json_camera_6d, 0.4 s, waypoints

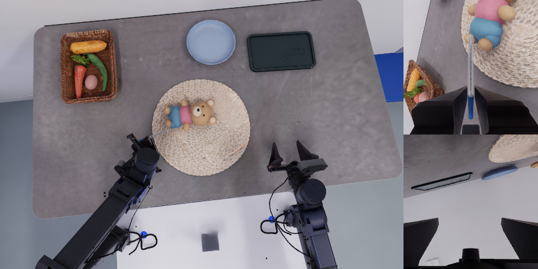R 282 35 897, -19 -89 41, -96 7 -28, 88. L -180 16 909, -4 -60 80, 40 72 57, 7. Camera 1012, 1 -20 -98
{"right": {"position": [0.282, 0.035, 0.897], "rotation": [-0.221, 0.443, 0.869, -0.957, 0.075, -0.281], "gripper": 0.088}, "left": {"position": [-0.180, 0.016, 0.909], "rotation": [0.914, -0.347, -0.211, 0.403, 0.719, 0.566], "gripper": 0.007}}

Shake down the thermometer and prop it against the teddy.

{"right": {"position": [0.282, 0.035, 0.897], "rotation": [-0.221, 0.443, 0.869, -0.957, 0.075, -0.281], "gripper": 0.088}, "left": {"position": [-0.135, 0.001, 0.937], "rotation": [0.842, -0.469, -0.266, 0.539, 0.751, 0.382], "gripper": 0.000}}
